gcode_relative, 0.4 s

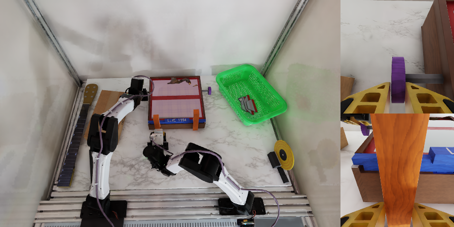R 356 69 43, 98 2 -21, 2 -100 2, 25. L 600 173 77, 73 -1 -69, -1 -100 0, 12. Camera -104 1 986, 52 0 -85, -2 -100 -1

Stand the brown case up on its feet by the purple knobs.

T1 G91 G1 X8.0 Y-0.9 Z-0.2 A0.0 B0.0 C0.0 S14.2
T2 G91 G1 X0.0 Y0.0 Z0.0 A0.0 B0.0 C0.0 S0.0
